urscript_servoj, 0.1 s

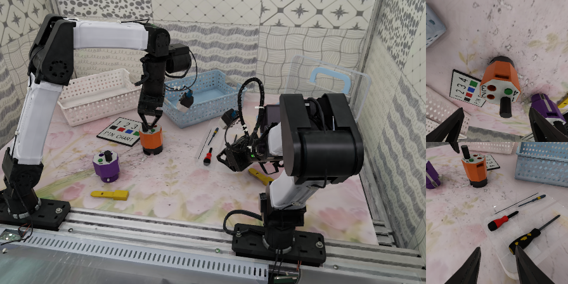R joints 11 58 12 6 -37 -29, 228 -161 77, 48 69 -54, 83 -56 1, 47. L joints -42 120 107 -82 -12 36, 312 77 123, 6 20 -98, -97 -20 -10, 85. Camera -486 -237 638, 80 13 -59, 16 -99 0
servoj([0.1902, 1.0162, 0.2012, 0.1023, -0.6379, -0.5080]) # right
rq_move(127) # right
servoj([-0.7262, 2.0921, 1.8717, -1.4255, -0.2088, 0.6289]) # left
rq_move(23) # left

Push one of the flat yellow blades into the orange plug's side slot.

servoj([-0.0216, 1.1024, 0.2339, -0.0539, -0.8507, -0.7891]) # right
rq_move(125) # right
servoj([-0.7083, 2.1291, 1.9074, -1.4608, -0.1662, 0.7503]) # left
rq_move(21) # left
